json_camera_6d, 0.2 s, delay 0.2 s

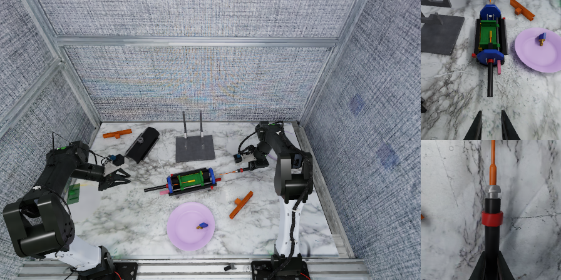R 188 128 988, -26 66 70, -24 -75 62, 13. L -319 147 811, 72 29 63, 24 74 -63, 21. Camera 887, 1 -65 -76
{"right": {"position": [0.188, 0.128, 0.988], "rotation": [-0.937, 0.005, -0.350, -0.236, -0.747, 0.621], "gripper": 0.013}, "left": {"position": [-0.319, 0.147, 0.811], "rotation": [0.644, -0.606, -0.467, 0.244, 0.741, -0.625], "gripper": 0.021}}

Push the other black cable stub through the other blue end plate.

{"right": {"position": [0.177, 0.130, 0.983], "rotation": [-0.934, -0.001, -0.357, -0.238, -0.744, 0.624], "gripper": 0.000}, "left": {"position": [-0.319, 0.147, 0.811], "rotation": [0.645, -0.605, -0.467, 0.244, 0.742, -0.624], "gripper": 0.020}}
